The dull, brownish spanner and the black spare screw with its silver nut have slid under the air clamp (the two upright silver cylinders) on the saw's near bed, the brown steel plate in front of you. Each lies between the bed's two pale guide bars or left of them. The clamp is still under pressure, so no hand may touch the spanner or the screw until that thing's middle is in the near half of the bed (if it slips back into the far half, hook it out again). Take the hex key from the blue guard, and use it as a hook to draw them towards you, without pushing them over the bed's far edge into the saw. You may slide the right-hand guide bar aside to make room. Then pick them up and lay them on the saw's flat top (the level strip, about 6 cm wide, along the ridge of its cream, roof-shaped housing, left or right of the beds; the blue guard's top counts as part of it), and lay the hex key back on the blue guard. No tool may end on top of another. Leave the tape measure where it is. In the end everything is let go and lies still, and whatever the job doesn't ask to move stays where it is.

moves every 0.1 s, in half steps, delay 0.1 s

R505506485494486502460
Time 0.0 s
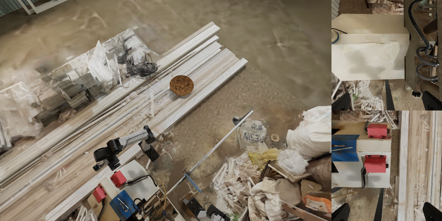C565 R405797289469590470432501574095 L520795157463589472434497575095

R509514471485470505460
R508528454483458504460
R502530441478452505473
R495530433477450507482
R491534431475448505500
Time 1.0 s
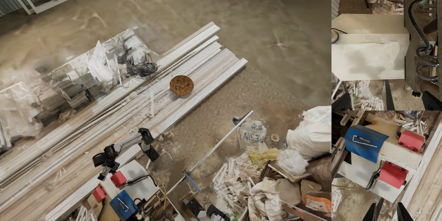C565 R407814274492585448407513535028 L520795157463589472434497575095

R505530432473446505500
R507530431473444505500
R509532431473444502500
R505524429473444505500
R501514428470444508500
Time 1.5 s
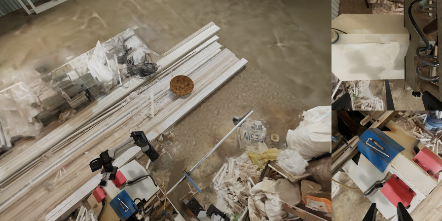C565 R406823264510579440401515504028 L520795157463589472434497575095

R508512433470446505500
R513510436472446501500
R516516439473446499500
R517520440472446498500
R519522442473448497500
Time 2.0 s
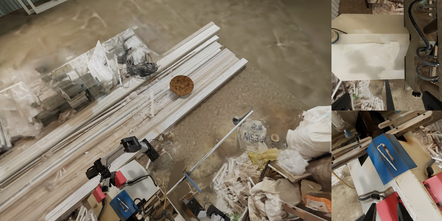C565 R406831253529572437405514473028 L520795157463589472434497575095

R519520442473448497500
R519520442473448497500
R521522445472448495500
R524528448475450492500
R525530449477450491500
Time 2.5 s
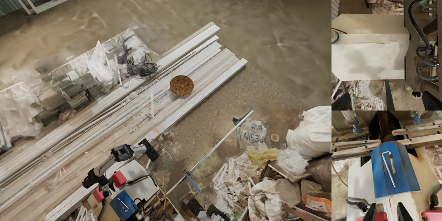C565 R406840243547566441418508443028 L520795157463589472434497575095

R529540451478452490500
R533546453480456489500
R534532468485468489500
R533532480490482488500
R529526488492492488500
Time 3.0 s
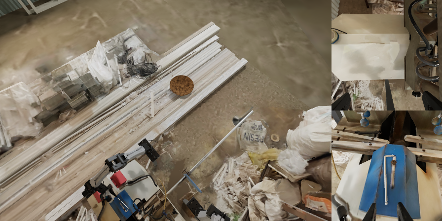C565 R407851234561561450435502424028 L520795157463589472434497575095

R525530489495496488500
R525538489497498487500
R524540488498498489500
R521528490498500489500
R518522493498500489500
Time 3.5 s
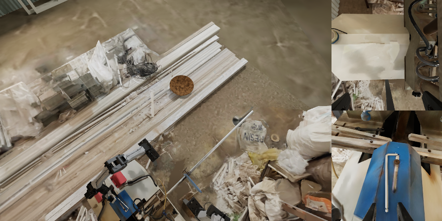C565 R409858232563560451439500421028 L520795157463589472434497575095

R516518494500502487500
R517522496500502487500
R520524499500502484500
R520522499501502483500
R516516500501502486500
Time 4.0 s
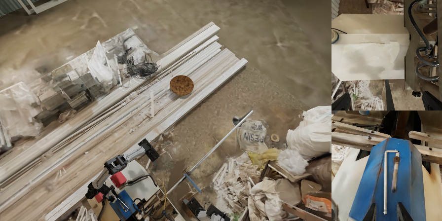C565 R409861232562560450439498421028 L520795157463589472434497575095

R513510502502500487500
R515506503502500487500
R515504503502502487500
R514504504502502487500
R515504503502502487500
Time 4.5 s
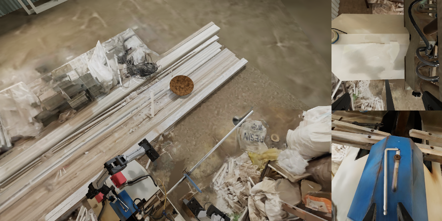C565 R409862232562560450439498421028 L520795157463589472434497575095

R515502503502500487500
R515502503502500487500
R515502503502500487500
R515502503504502486500
R515502503504502486500
R514500504502502487500
R513498502502500487500
R514498501502500487500
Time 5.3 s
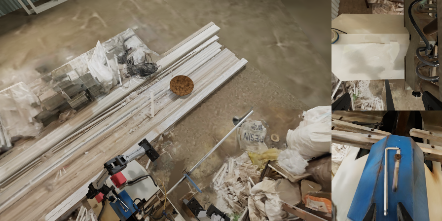C565 R410863232563560450439498421028 L520795157463589472434497575095

R514498501501502489500
R510494499499502490500
R510494499499502490500
R510494499499502490500
R510494499499502490500
R510494499499502490500
R510494499499502490500
R510494499501500492500
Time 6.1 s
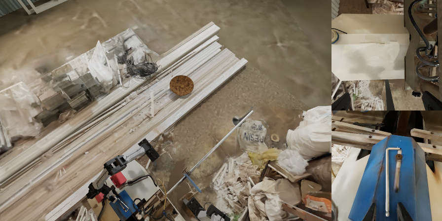C565 R410864232563559451439500421028 L520795157463589472434497575095

R508498501502500493500
R504500502
hold
hold
hold
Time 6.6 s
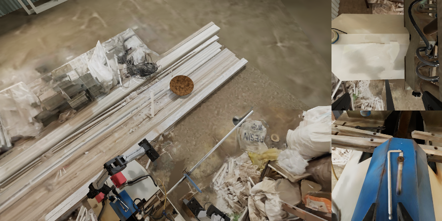C565 R411863232565557451438503421028 L520795157463589472434497575095

hold
R500504494
R501508492
R501508492
R499512490
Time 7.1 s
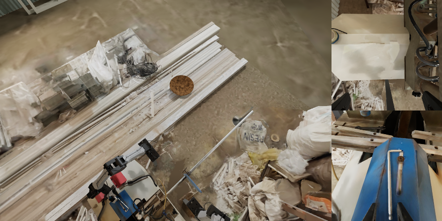C565 R411863232566557451438503421028 L520795157463589472434497575095

R497512487497502503500
R495510488
R496508493
R499510498
R502510499
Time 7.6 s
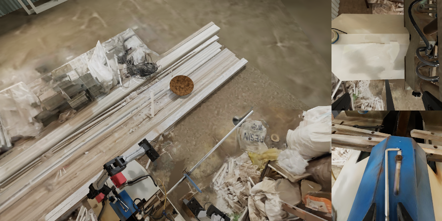C565 R411865231565557450438502421028 L520795157463589472434497575095

R503508500
R503508500
R504508502
R504508502
R504508502
R504508502
R504508502
R503506500
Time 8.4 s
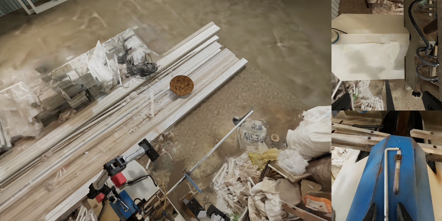C565 R411865231565557450438501422028 L520795157463589472434497575095

hold
hold
hold
hold
R500502500501498502472
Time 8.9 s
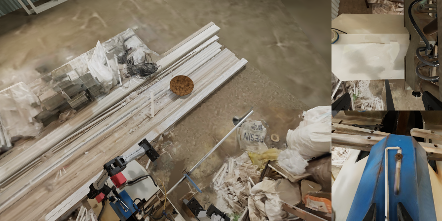C565 R411866231565557450438502422028 L520795157463589472434497575095

R500506500501498502472
R500506500501498502490
R500506500
R496468498500498503500
R495432497498498504500
R512420505506504498496
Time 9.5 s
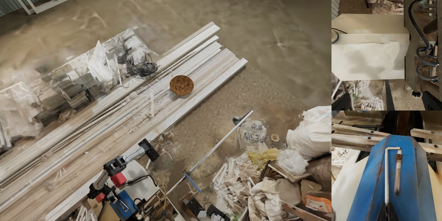C565 R411865231565557450438502422004 L520795157463589472434497575095

R534418515515508493496
R554430522521516490496
R559442520525522489496
R558456519526526488496
R553466515528528489496
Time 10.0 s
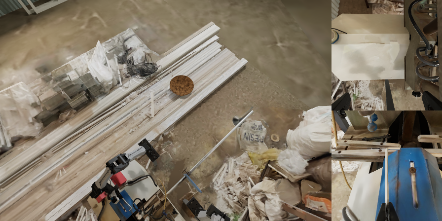C565 R419858234567557452434515426005 L520795157463589472434497575095

R551472517529530488496
R551470517529532488496
R550470515529532488496
R549470514531532490496
R550468509528532486496
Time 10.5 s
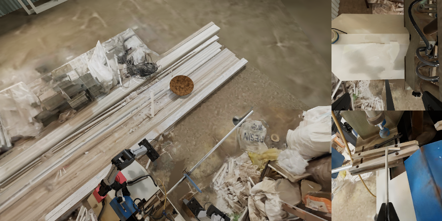C565 R433855239568558454428540443005 L520795157463589472434497575095

R553468507525532483496
R549472502524534482496
R547472496521534479496
R545474488520534477496
R545474482516534476496
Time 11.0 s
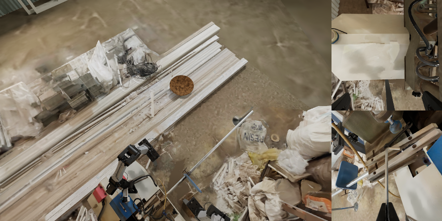C565 R448854243568558455427562471005 L520795157463589472434497575095

R543472476513536473496
R542472472511536472496
R537470463508536472496
R534470457505536472496
R532470451504536470496
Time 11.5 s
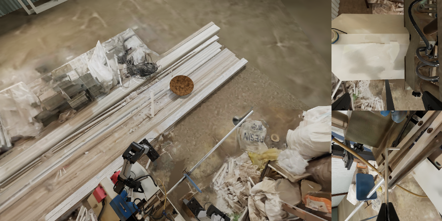C565 R459855244569555453436577495005 L520795157463589472434497575095

R529470448501538470496
R524474442499540472496
R519476439499542474496
R518476435499542474496
R517476430499542474496
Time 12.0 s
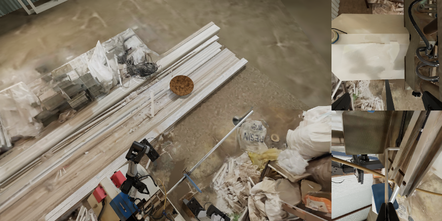C565 R469859241569548446456587521005 L520795157463589472434497575095

R515476429496544474496
R514478430496546474496
R514482427496546477496
R512478421491542481496
R498472428485536489496
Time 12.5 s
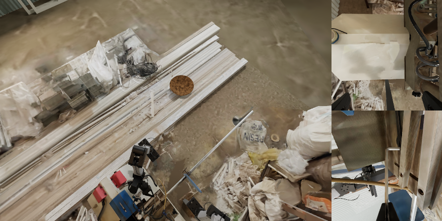C565 R479863235566543438481589541005 L520795157463589472434497575095

R486466428479528497496
R480460430474522504496
R481460432472518508496
R484458432471514509496
R483458443472512508496
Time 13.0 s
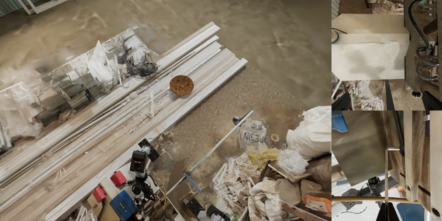C565 R481864228561540432490589544005 L520795157463589472434497575095

R482462458475510508496
R484466469478508508496
R486470478480506507496
R487474482482506507496
R490476485484506506496
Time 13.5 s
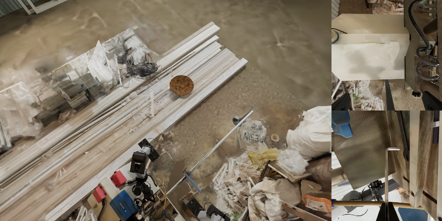C565 R481864226560539430491590543005 L520795157463589472434497575095

R490476485484506506496
R487474482482506507496
R487472479481504509496
R487472479481504509496
R487472479481504509496
R487472479481504509496
R487472479481504509496
R487472479481504509496
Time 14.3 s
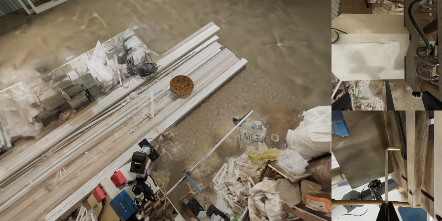C565 R481865227560539431492590544005 L520795157463589472434497575095

R487472479482504507496
R489476481484504506496
R491482487488504505496
R492486488491504505496
R494488490493504504496
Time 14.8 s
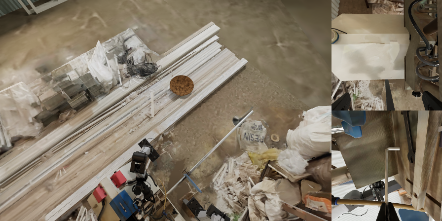C565 R480863226559537428490592539005 L520795157463589472434497575095

R492490491494504502496
R493490492494504502496
R493490492
R495492494
R495492494
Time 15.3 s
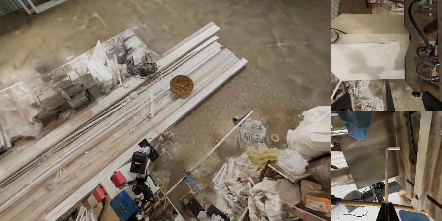C565 R480862225559536427490592537005 L520795157463589472434497575095

R495492494
R495492494
R495492494
R495492494
R495492494
R496492495
R496494495
R497494497
R499494498
R499496498
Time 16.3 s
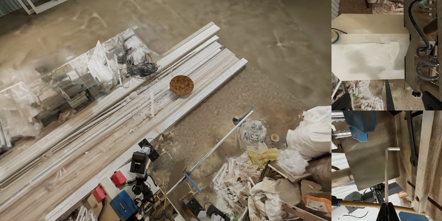C565 R479862225558536427489592537005 L520795157463589472434497575095

R499496498
R499510493
R501522486496500501496
R500530484
R501528483496500501496
R499516493494498502496
R498514504494496500496
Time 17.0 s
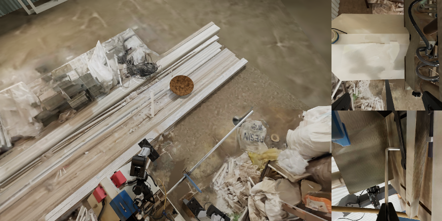C565 R479867224557536427489592537005 L520795157463589472434497575095

R492502515493496501496
R488492523493496501496
R485492531496494501496
R483494533497494500496
R486498536502494499496
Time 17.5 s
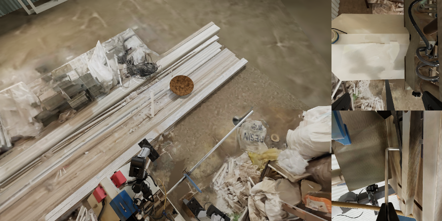C565 R477868227557534426488593534005 L520795157463589472434497575095

R490502538505492496496
R506502537505488496496
R523500539505484496496
R532502541506482498496
R535504544507480496496
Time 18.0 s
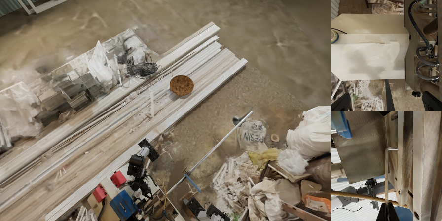C565 R475868231559534427487594533005 L520795157463589472434497575095

R535504541507480496496
R541506541507478496496
R545506543509476495496
R548506543509476495496
R546504545509478495496
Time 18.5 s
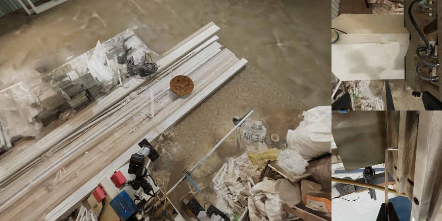C565 R480867236565534432484594531005 L520795157463589472434497575095

R545504546509478495496
R538492535505480496496
R532484528505482496496
R521468506500490497496
R511454488497496500496
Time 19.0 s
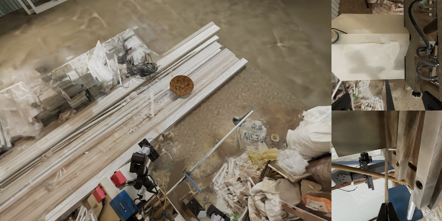C565 R486867241572535440481593531005 L520795157463589472434497575095

R487450469499508498496
R462452453502520499496
R465468462503518497496
R452486460506526498496
R444496456506530495496
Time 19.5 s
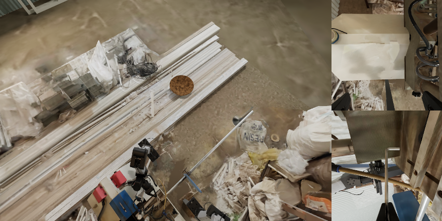C565 R484859236569533435481594528005 L520795157463589472434497575095

R449496457505528496496
R447496453500528497496
R451500458500528497496
R450502461500528497496
R461498467500522497496
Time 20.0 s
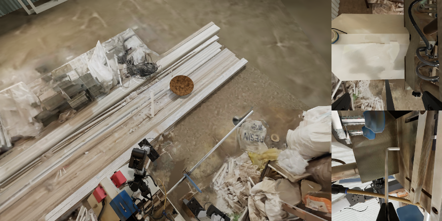C565 R474859229556534425488594533005 L520795157463589472434497575095

R472504474499516498496
R480510480499510498496
R484516485499508498496
R489512491500504497496
R495504494
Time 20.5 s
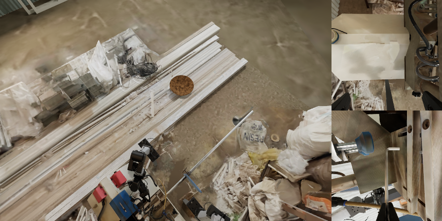C565 R471862227551535421491593535005 L520795157463589472434497575095

R499502498502502499496
R502504506
R505510509506500498496
R502508509
R501506504
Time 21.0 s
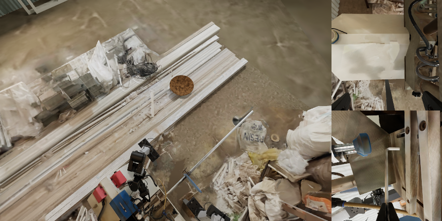C565 R471863227550535421491593535005 L520795157463589472434497575095

R501506504
R501506504
R501506504
R501506504
R501506504
R501506504
R501506504
R501506504
R501506504
R503504503
R503502503
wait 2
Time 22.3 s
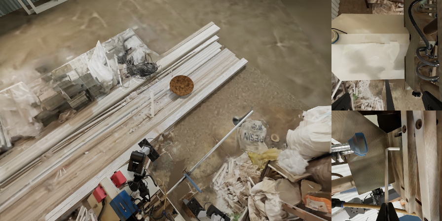C565 R471863228550536421492593537005 L520795157463589472434497575095

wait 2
R510498484496498501496
R519496467491496502496
R521504469491492502496
R518510474490492501496
R505512488490494501496
R502514496490494501496
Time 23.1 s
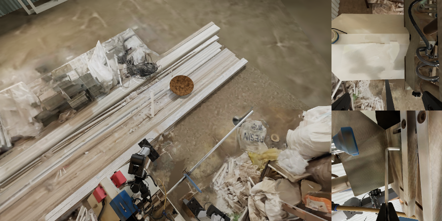C565 R473867226553536423491592537005 L520795157463589472434497575095

R503512500490492501496
R505518506494490502496
R507522515500490500496
R510526521504490499496
R511528525509490498496
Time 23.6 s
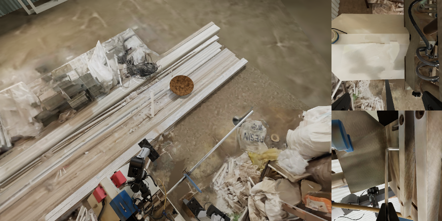C565 R474868226555533424490594533005 L520795157463589472434497575095

R512530529511492498496
R512534529513492497496
R511534528516494497496
R506528519511498498496
R500524513508500501496
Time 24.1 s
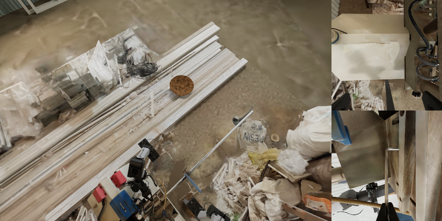C565 R476869228558532426488594532005 L520795157463589472434497575095

R500522513508502501496
R499524511510502499496
R501524510510502499496
R501524510510502499496
R501524510510502499496
R498522510510502499496
R498522510510502499496
R499522508510502499496
R501522510510502499496
R501522510510502499496
R499522508510502499496
R498524510510502499496
R498522510510502499496
R499522508510502499496
R501522510510502499496
R501522510510502499496
R499522508510502499496
R498522510510502499496
R499522508510502499496
R499522508510502499496
R499522508510502499496
R499522508510502499496
R499522508510502499496
R499522508510502499496
R499522508510502499496
R497520515510498499496
R494516524511496501496
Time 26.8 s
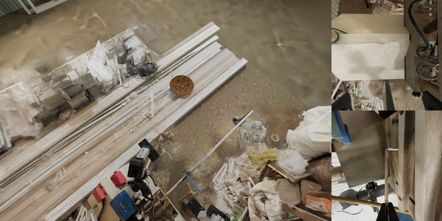C565 R476869228558532426488594532005 L520795157463589472434497575095

R498516531511494501496
R499516535513494502496
R513516536511490501496
R523516536511486498496
R522516531513488497496
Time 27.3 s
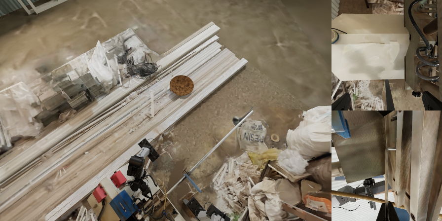C565 R475869231560534427484594530005 L520795157463589472434497575095

R524514534515488495496
R526514536513488494496
R523514536513490494496
R524514537513490494496
R526514536513490494496
